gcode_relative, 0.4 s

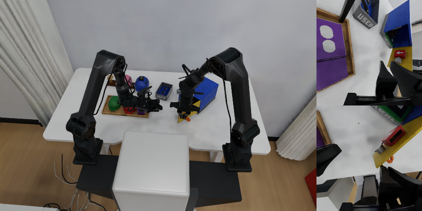R 235 -103 111, 1 2 -100, -19 -98 -2, 14. L 313 25 78, 30 -72 -62, -15 -68 71, 22. Camera -478 -11 983, 67 3 -74, 5 -100 0

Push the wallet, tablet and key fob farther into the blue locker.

T1 G91 G1 X38.5 Y26.9 Z0.0 A0.0 B0.0 C0.0 S7.3
T2 G91 G1 X-4.3 Y9.4 Z2.1 A-8.2 B6.5 C2.7 S21.5
